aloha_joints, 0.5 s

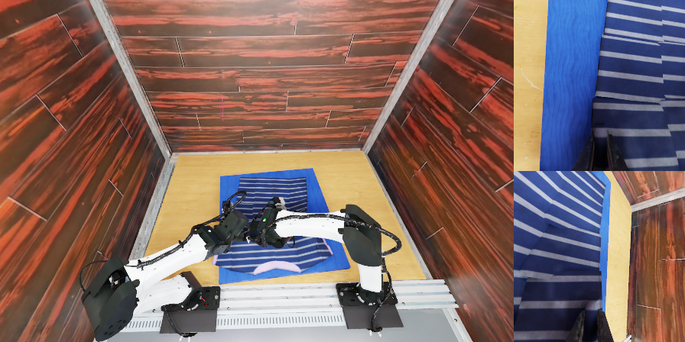R joints 68 113 84 -89 55 56, 235 -93 158, 66 -56 -50, 10 -59 80, 12. L joints -47 62 32 -28 -25 -42, 228 168 101, 63 -7 -77, 1 -100 10, 12. Camera -147 73 867, 66 -1 -75, -2 -100 -1
[-0.823, 1.076, 0.554, -0.489, -0.430, -0.738, 0.13, 1.182, 1.970, 1.470, -1.561, 0.962, 0.981, 0.13]

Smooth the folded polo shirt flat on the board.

[-0.675, 0.893, 0.426, -0.256, -0.197, -0.796, 0.00, 1.214, 2.004, 1.656, -1.547, 1.003, 0.891, 0.00]
